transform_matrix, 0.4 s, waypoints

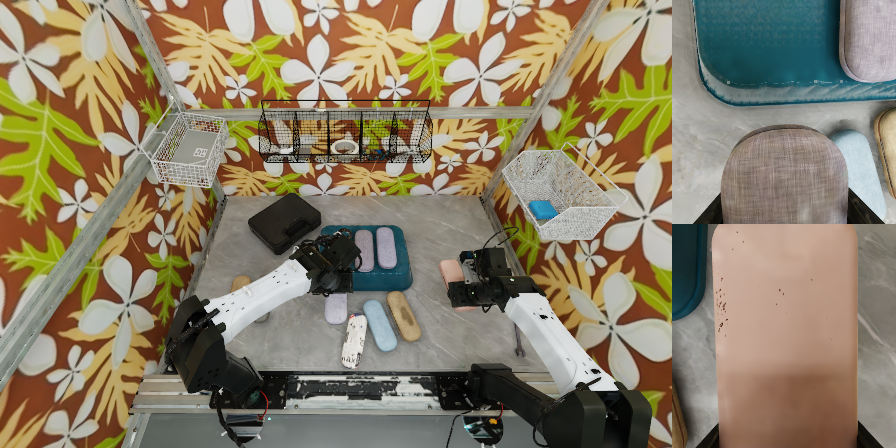R 238 -296 106, 39 3 -92, 6 -100 0, 67. L 252 71 144, 34 -16 -93, -3 -99 16, 63. Camera -117 63 864, 64 1 -77, 0 -100 -1
right matrix: 0.920 0.060 0.388 0.238 0.054 -0.998 0.026 -0.296 0.389 -0.003 -0.921 0.106; gripper: 0.067
left matrix: 0.938 -0.028 0.344 0.252 0.028 -0.987 -0.156 0.071 0.344 0.156 -0.926 0.144; gripper: 0.063

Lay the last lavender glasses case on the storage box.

right matrix: 0.920 0.060 0.387 0.238 0.054 -0.998 0.026 -0.296 0.388 -0.003 -0.922 0.106; gripper: 0.051
left matrix: 0.956 -0.025 0.291 0.354 0.012 -0.992 -0.124 0.065 0.292 0.122 -0.949 0.166; gripper: 0.047
